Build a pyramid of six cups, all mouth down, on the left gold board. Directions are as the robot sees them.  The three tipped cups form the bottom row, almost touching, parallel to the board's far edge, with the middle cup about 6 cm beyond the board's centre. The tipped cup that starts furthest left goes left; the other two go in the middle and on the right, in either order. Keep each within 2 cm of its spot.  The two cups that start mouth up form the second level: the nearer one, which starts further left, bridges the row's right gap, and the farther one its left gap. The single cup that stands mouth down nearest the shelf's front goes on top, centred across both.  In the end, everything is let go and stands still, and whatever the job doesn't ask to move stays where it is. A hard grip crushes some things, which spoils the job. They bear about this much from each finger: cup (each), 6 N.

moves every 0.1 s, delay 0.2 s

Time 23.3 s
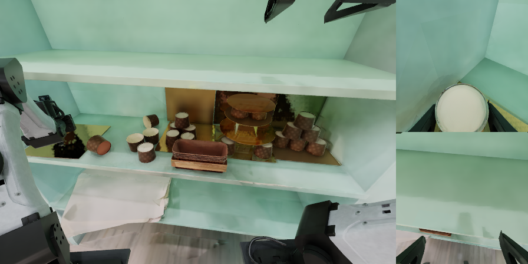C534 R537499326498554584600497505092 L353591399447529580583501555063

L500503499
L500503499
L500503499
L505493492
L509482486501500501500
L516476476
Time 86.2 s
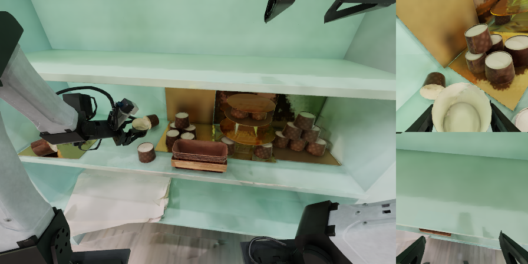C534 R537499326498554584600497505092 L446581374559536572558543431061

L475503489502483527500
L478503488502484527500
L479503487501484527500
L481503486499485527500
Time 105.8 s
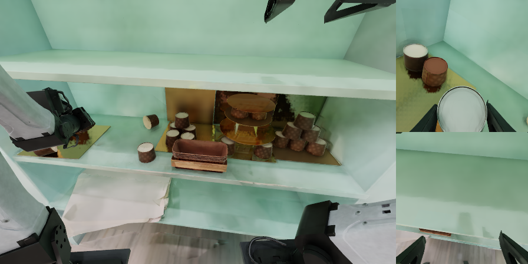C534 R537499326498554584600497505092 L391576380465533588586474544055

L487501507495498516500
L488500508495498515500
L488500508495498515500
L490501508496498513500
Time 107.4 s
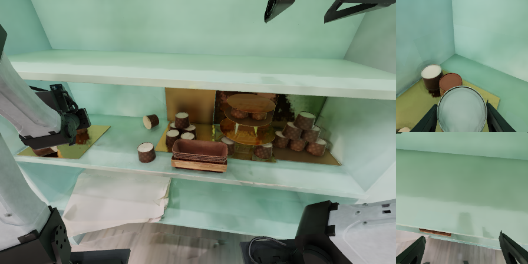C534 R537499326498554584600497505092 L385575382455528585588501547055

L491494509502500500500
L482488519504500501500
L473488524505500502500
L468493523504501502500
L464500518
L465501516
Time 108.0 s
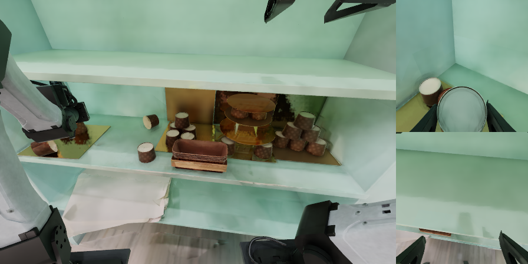C534 R537499326498554584600497505092 L378571391453522585588501548055

L470503514499503498500
L475507512497503497500
L485507507498503498500
L488510505497503498500
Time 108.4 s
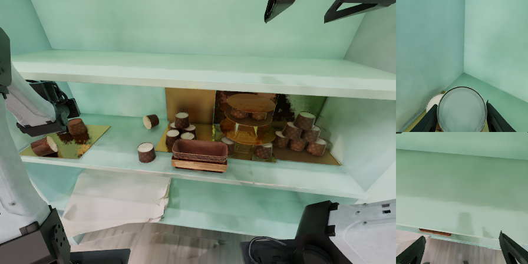C534 R537499326498554584600497505092 L367571396452522585587501549055

L489512504495503497500
L489511502495503497500
L491510501496503497500
L492511501497503498500
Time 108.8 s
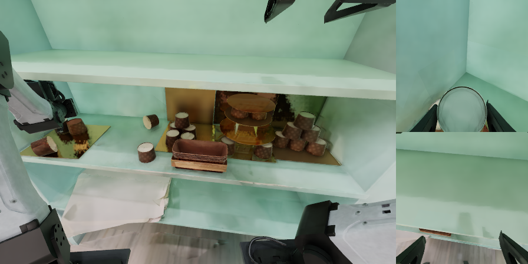C534 R537499326498554584600497505092 L363573398453525585588501548055

L494512501497502498500
L496514499497502498500
L498513497498502497500
L498513497498502497500
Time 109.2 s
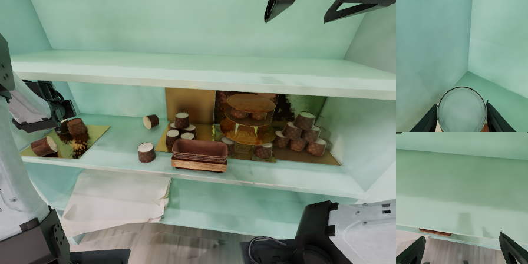C534 R537499326498554584600497505092 L362575399454527584588501548055

L498511497498502498500
L498508497
L498506497500501499500
L498505497
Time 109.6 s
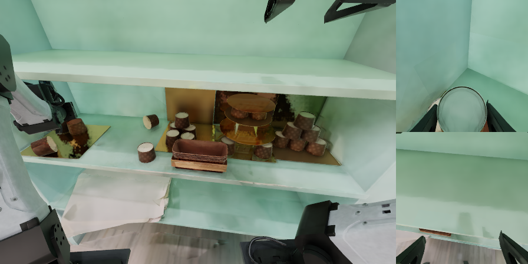C534 R537499326498554584600497505092 L362577399454528584588501547055

L498507497
L498509497
L498508497
L499506497
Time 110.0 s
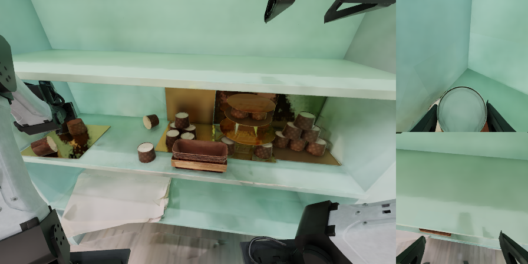C534 R537499326498554584600497505092 L362578399454528584588501547055

L499503498
L499503497
L500504498
L500504498
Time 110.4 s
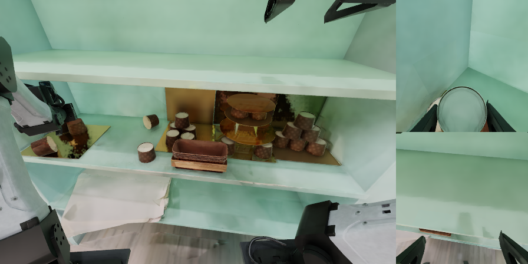C534 R537499326498554584600497505092 L361578399455528585588501547055

L501504499
L501503499
L501503499
L501503499
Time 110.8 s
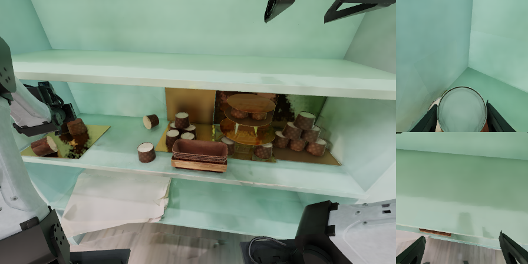C534 R537499326498554584600497505092 L361578399455528585589501546055

L501503498
L501502498
L501503498
L500501499
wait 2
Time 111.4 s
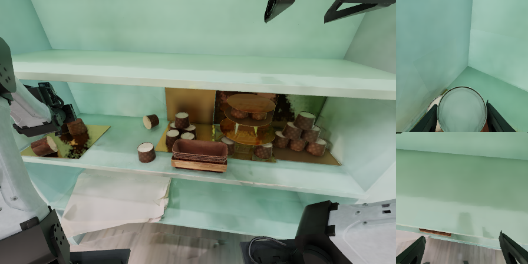C534 R537499326498554584600497505092 L361579399455528585589501546055

L500500500500500500520
L500500500500500500520
L500500500500500500510
hold
hold
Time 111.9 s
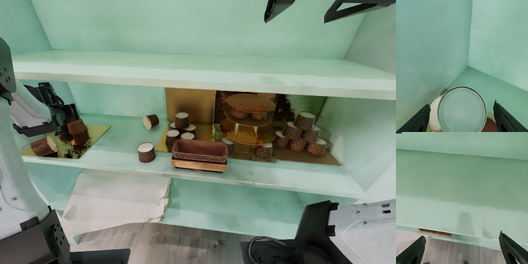C534 R537499326498554584600497505092 L361579399455529585589501546074

hold
L504489493501500500500
L508479486502500501500
L513476476502500501500
L516466472503500502500
L525471477503503503500
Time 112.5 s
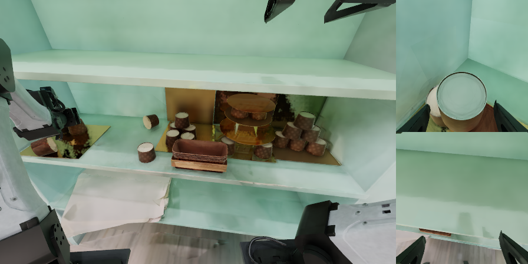C534 R537499326498554584600497505092 L364582394456533583589500546074

L533481485502506503500
L529487493502506503500
L533492502501507503500
L539493508501509503500
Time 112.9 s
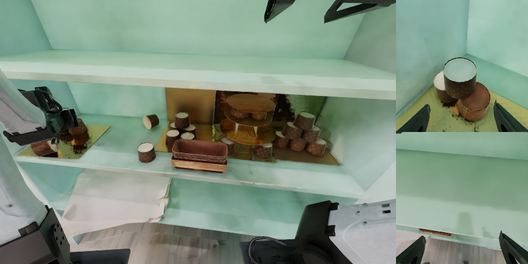C534 R537499326498554584600497505092 L371581385457534584589500545074

L544496511500511503500
L531491509501508503500
L531488509502508503500
L536487510502509503500
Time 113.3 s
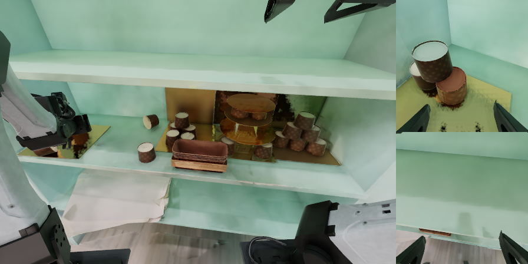C534 R537499326498554584600497505092 L383585387465537586593500537074

L543488512502510503500
L545487512502511503500
L544488511502511503500
L543490511502511502500
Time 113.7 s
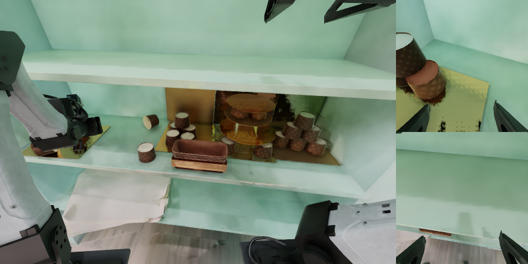C534 R537499326498554584600497505092 L394588389474539588596500529074

L545491511502511502500
L546492510502511502500
L545494509501511502500
L544496508501510501500
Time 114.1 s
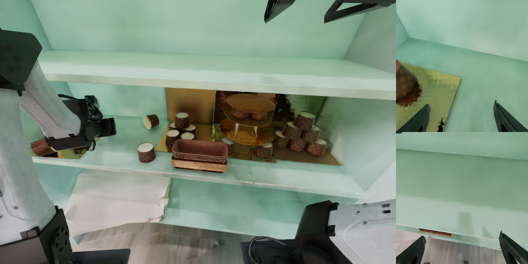C534 R537499326498554584600497505092 L408590391484541590598500518074

L543497507501510501500
L537498506501509501500
L532499505500507501500
L527501504500506501500
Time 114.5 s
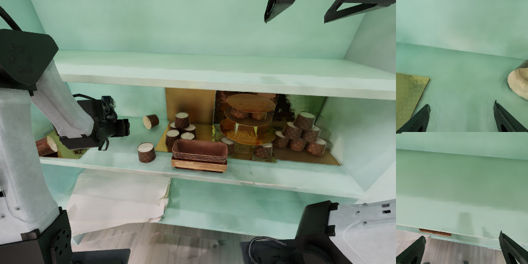C534 R537499326498554584600497505092 L422590393493541591600500507074

L525502503500506500500
L521503502500504500500
L515501501500503500500
L514501501
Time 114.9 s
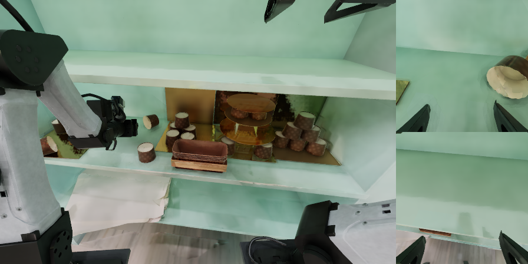C534 R537499326498554584600497505092 L428591394498541591600500501074

L512501501500503500500
L514502501
L514502501500503500500
L515502501499503500500
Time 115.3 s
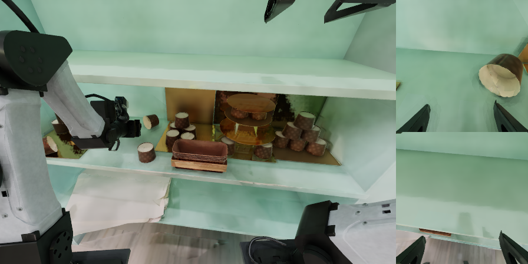C534 R537499326498554584600497505092 L431591394500541591600500499074

L513501501
L510501501
L508501501
L506501501
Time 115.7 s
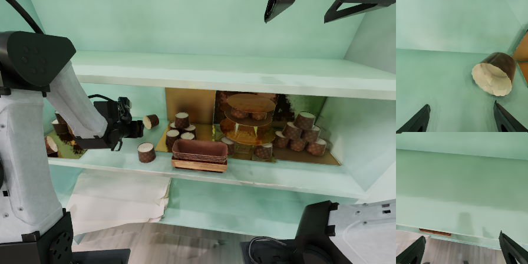C534 R537499326498554584600497505092 L434592394503541591600500497074

L505501501
L505501501
L505501501
L504500501
hold
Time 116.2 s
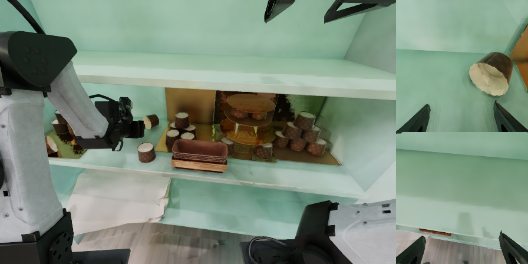C534 R537499326498554584600497505092 L435592394504542591600500496074

hold
L499498502
L499498502
L499498502
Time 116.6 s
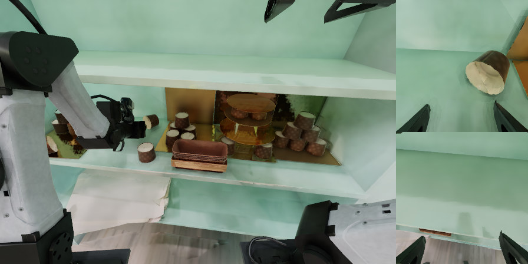C534 R537499326498554584600497505092 L436593394504542590600500496074

L499498502
L499498502
L499498502
L500498502
L500498502
L500498502
L500498501
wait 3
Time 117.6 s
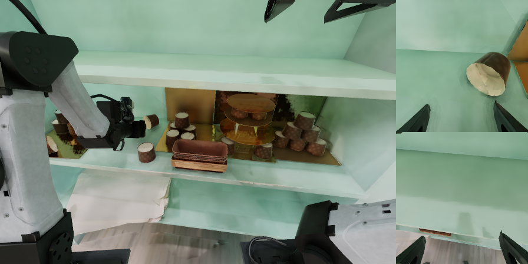C534 R537499326498554584600497505092 L436592394503542591600500496074

L501503507
L502506513
L503508515
L503508513
L503505509
L503504505
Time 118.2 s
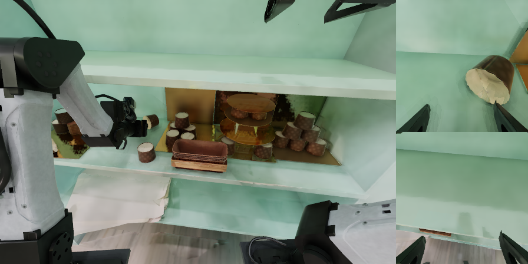C534 R537499326498554584600497505092 L437594399504542591600500496074

L507503502
L511502501
L508501501
L507500501
